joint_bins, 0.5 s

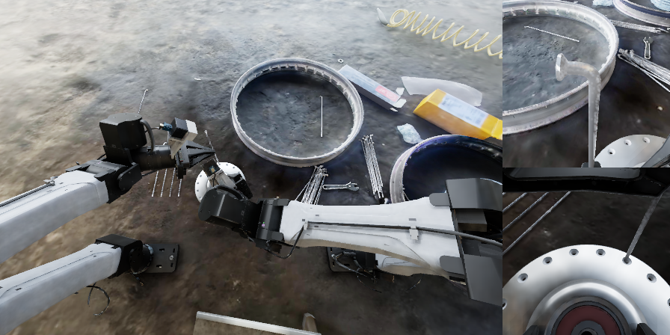R joints 76 100 53 3 32 26, 189 91 84, 65 47 -59, 59 -81 1, 61. L joints -13 70 28 7 54 28, 258 112 144, 29 -89 -34, -95 -32 2, 2. Camera 26 2 565, 41 0 -91, -1 -100 0

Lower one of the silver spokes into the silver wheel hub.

128 128 128 128 128 128 137 129 129 129 128 129 129 80
